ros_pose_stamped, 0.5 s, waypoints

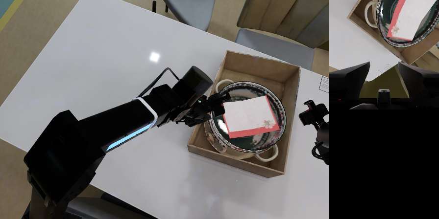R 417 -313 305, 36 -2 -93, 67 70 24, 59. L 415 -74 236, 28 -59 -76, -36 67 -65, 41. Camera 147 -7 919, 33 11 -94, 31 -95 0
right_pose: {position: {x: 0.4172, y: -0.3127, z: 0.3053}, orientation: {x: 0.380, y: 0.907, z: 0.061, w: 0.173}}
right_gripper: {position: 0.0586}
left_pose: {position: {x: 0.4147, y: -0.0744, z: 0.2357}, orientation: {x: -0.225, y: 0.910, z: -0.340, w: 0.068}}
left_gripper: {position: 0.0405}

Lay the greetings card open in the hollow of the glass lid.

right_pose: {position: {x: 0.4174, y: -0.3124, z: 0.3055}, orientation: {x: 0.380, y: 0.907, z: 0.062, w: 0.171}}
right_gripper: {position: 0.0599}
left_pose: {position: {x: 0.4033, y: -0.0461, z: 0.2844}, orientation: {x: -0.222, y: 0.910, z: -0.342, w: 0.079}}
left_gripper: {position: 0.0604}
